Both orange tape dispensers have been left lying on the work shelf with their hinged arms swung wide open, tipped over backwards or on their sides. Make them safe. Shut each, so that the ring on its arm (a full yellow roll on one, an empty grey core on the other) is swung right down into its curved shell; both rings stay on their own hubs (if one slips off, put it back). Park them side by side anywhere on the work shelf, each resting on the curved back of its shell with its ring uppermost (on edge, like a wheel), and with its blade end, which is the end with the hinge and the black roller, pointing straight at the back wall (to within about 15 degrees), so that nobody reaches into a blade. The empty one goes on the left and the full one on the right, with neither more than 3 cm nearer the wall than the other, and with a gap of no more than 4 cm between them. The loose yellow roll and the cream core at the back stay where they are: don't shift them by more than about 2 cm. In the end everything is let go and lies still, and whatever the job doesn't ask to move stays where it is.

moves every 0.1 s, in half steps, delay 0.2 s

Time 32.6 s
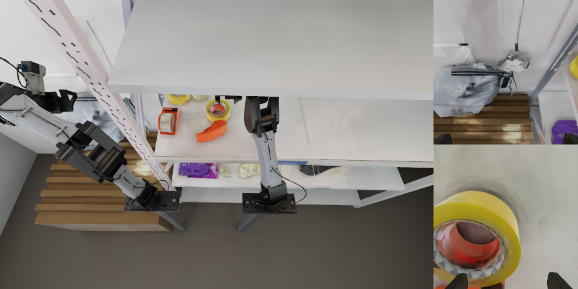C562 R512689405503600504600497502067 L366630371502556583600498499092

R499578496491498498500
R501576494491498498500
R501572496491498498500
R503560493491498498500
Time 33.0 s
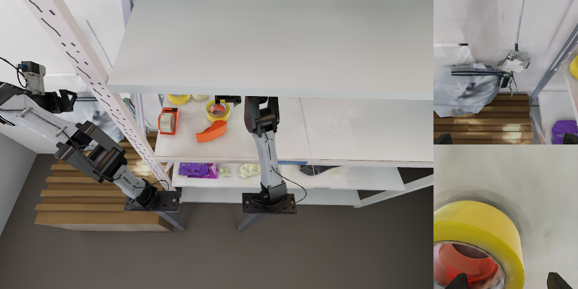C562 R512696405502600504600497502067 L366630371502556583600498499092

R503550493491498498500
R503544493491498498500
R501540496493498497500
R502538498493498497500
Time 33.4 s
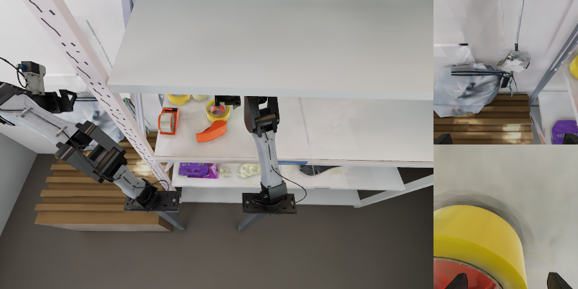C562 R512699404502600503600498502067 L366630371502556583600498499092

R502538498493498497500
R501534496493498497460
R502526498495498497460
R502512498498500498460
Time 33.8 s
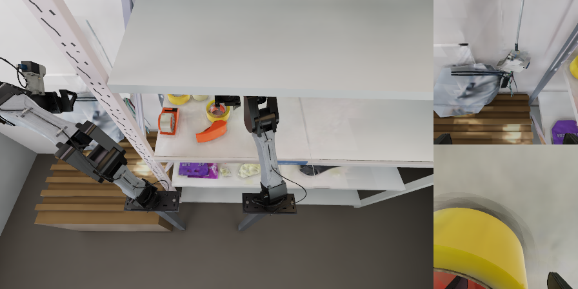C562 R512702404503600501600497503046 L366630371502556583600498499092

R500506500500500498471
R502506500500500498474
R502506500500500498474
R502506500500500498474
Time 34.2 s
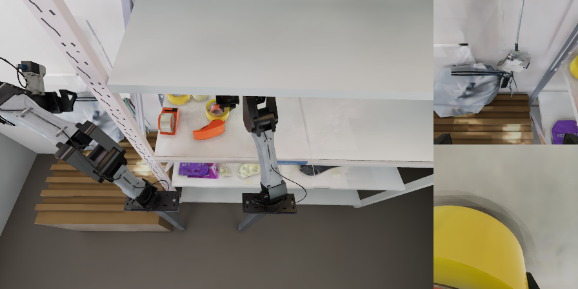C562 R511703404502600501600498504027 L366630371502556583600498499092

R502482500
R502462500
R487444507501494514490
R473430516503486532490
R461428527509480547490
R451430529511478557490
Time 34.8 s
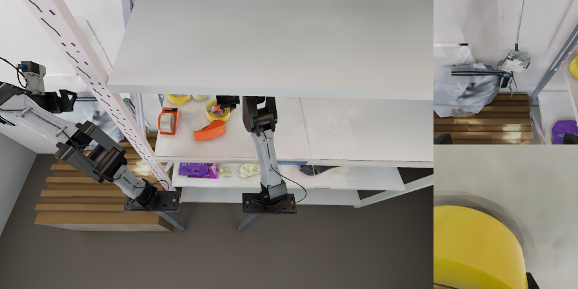C562 R512701403501600496600499506027 L366630371502556583600498499092

R445438520509474559490
R437438520512474563490
R432438517515474566490
R433442513515474566490
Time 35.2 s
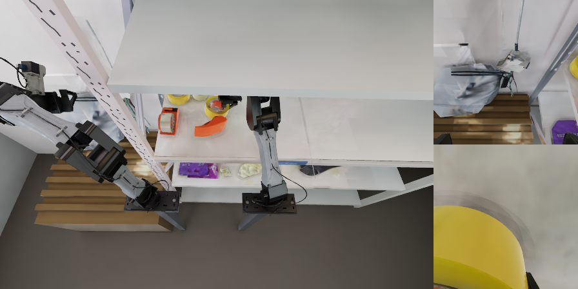C562 R508699405479598496597521514027 L366630371502556583600498499092

R439444501513476567490
R440438499515476566490
R441428501519478567490
R441416503524480569490
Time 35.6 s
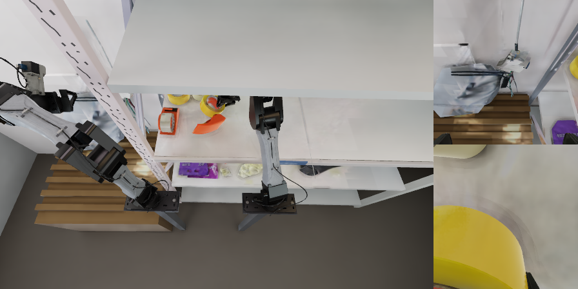C562 R501701408455589497586544524027 L366630371502556583600498499092

R442406499526482570490
R444394496528484572490
R446390496532484569490
R449390493533484564490
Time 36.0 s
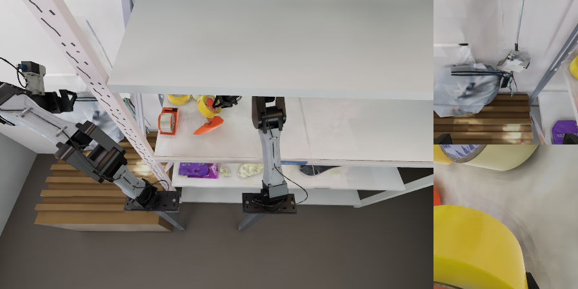C562 R495702409432573501569564533027 L366630371502556583600498499092

R454388488532484562490
R457388483534486560490
R462386476535488556490
R466388467534488552490
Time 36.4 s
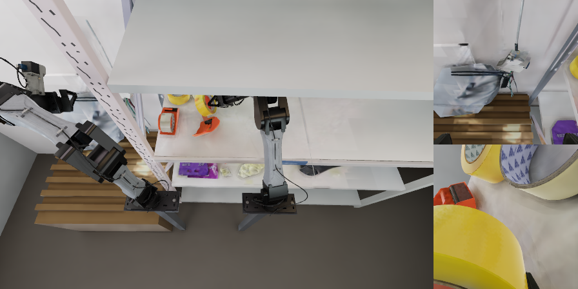C562 R488698411415551508548572549027 L366630371502556583600498499092

R468386456535490546490
R470386449535492539490
R470386441536494531490
R467388436537496527490
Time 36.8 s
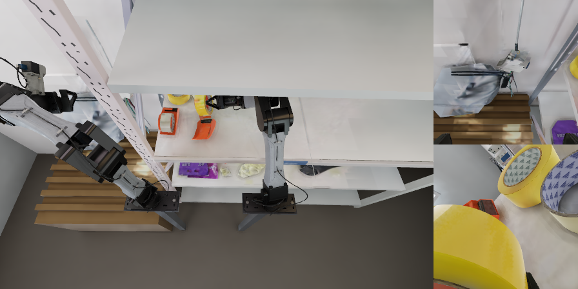C562 R485692409406529520535565568027 L366630371502556583600498499092

R467388436540498522490
R471392443541504519490
R474396448544510515490
R475398454546514514490
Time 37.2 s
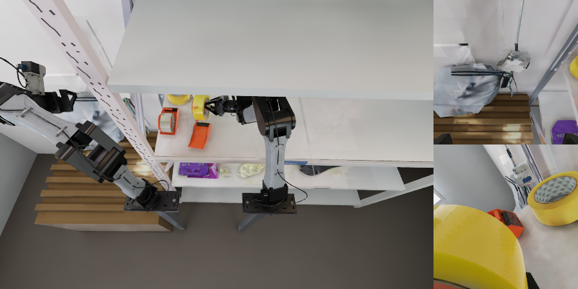C562 R481683400404513525529551581027 L366630371502556583600498499092

R481412471535510511490
R488426490520506508490
R495434503513504505490
R495432503514502507490
